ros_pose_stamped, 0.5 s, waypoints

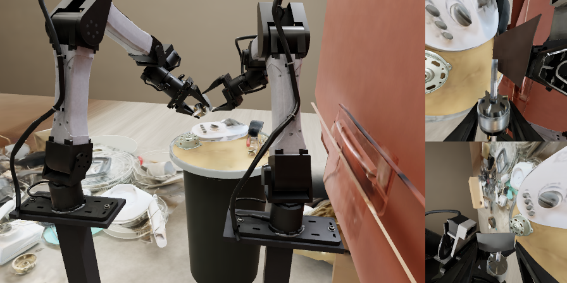R 444 -10 145, 12 85 -51, -2 -51 -86, 59. L 373 7 135, 11 -77 -63, 4 -63 78, 42. Camera -515 -166 404, 91 14 -38, 15 -99 0
right_pose: {position: {x: 0.4441, y: -0.0105, z: 0.1449}, orientation: {x: -0.868, y: 0.041, z: -0.048, w: 0.492}}
right_gripper: {position: 0.0591}
left_pose: {position: {x: 0.3727, y: 0.0073, z: 0.1347}, orientation: {x: 0.902, y: 0.043, z: 0.039, w: 0.428}}
left_gripper: {position: 0.0418}

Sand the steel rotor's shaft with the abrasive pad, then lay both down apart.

right_pose: {position: {x: 0.4480, y: -0.0043, z: 0.1256}, orientation: {x: -0.874, y: 0.026, z: -0.043, w: 0.482}}
right_gripper: {position: 0.0184}
left_pose: {position: {x: 0.3665, y: 0.0017, z: 0.1376}, orientation: {x: 0.901, y: 0.031, z: 0.034, w: 0.431}}
left_gripper: {position: 0.0002}
